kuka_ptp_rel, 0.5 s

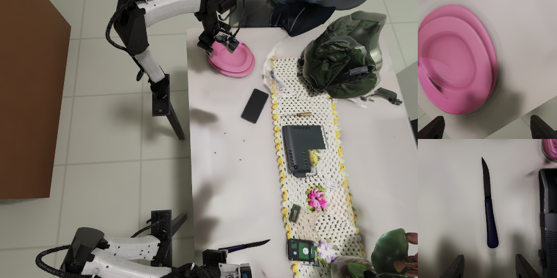R joints -22 58 45 -49 -12 -20, 239 -367 142, 51 3 -86, 2 -100 -2, 51. L joints 29 85 74 -69 8 70, 265 430 164, 21 -4 -98, -66 -74 -12, 84. Camera 197 -149 897, 2 25 -97, 100 -6 0

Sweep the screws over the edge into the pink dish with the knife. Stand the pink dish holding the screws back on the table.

R: PTP_REL {A1 -4.01, A2 -1.96, A3 -15.38, A4 15.32, A5 -4.48, A6 -3.86}
R: GRIP(49.8)
L: PTP_REL {A1 2.37, A2 7.44, A3 -5.84, A4 10.21, A5 -5.19, A6 21.71}
L: GRIP(83.9)
